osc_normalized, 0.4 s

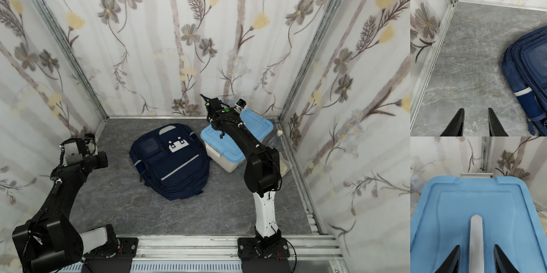R 484 -226 227, 56 -59 -59, -71 -70 2, 40. L 327 401 162, 68 13 -72, 19 -98 1, 30. Camera -134 -64 880, 63 -1 -77, 0 -100 1

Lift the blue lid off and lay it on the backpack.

[0.004, 0.003, -0.096, -0.001, 0.004, 0.001, 0.16, 0.000, 0.000, 0.000, 0.000, 0.000, 0.000, 0.37]
